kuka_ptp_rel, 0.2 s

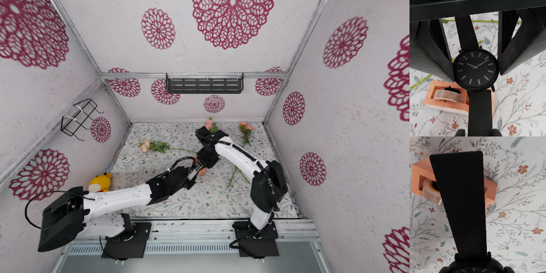R joints 35 103 90 -66 -10 76, 287 -59 150, 5 24 -97, -62 -75 -22, 44. L joints -58 82 41 6 -16 6, 248 -12 137, 65 -52 -55, -72 -64 -25, 24. Camera -62 -60 797, 64 0 -77, -1 -100 0

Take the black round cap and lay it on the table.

R: PTP_REL {A1 -0.05, A2 0.00, A3 0.00, A4 -0.01, A5 -0.04, A6 -0.26}
R: GRIP(0.0)
L: PTP_REL {A1 0.02, A2 -0.13, A3 -0.09, A4 0.00, A5 0.07, A6 0.05}
L: GRIP(0.0)
